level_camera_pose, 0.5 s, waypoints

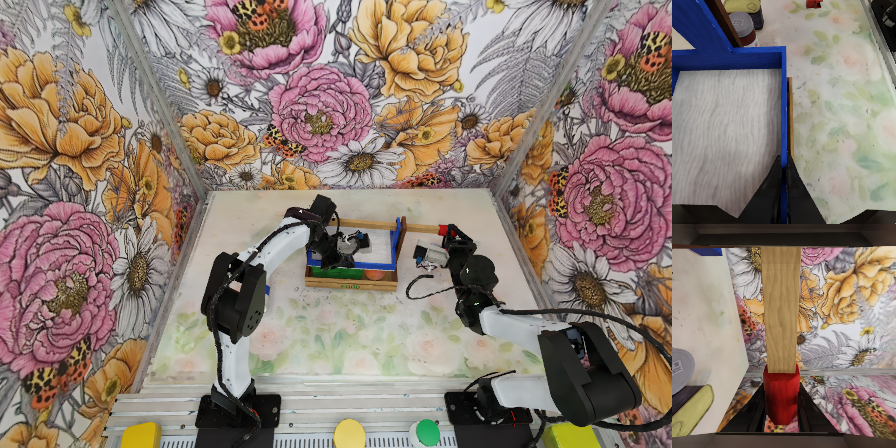R 315 677 522, -1 0 100, 1 -100 0, 30. L 43 761 468, 64 77 -5, -7 0 -100, 5. Camera 889, 0 78 63, 100 0 0
R579669380499500600501400500030 L511690367564577495493500400005

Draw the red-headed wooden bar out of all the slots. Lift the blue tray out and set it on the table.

R600669379498500600500400500000 L511690367564577496494500400000
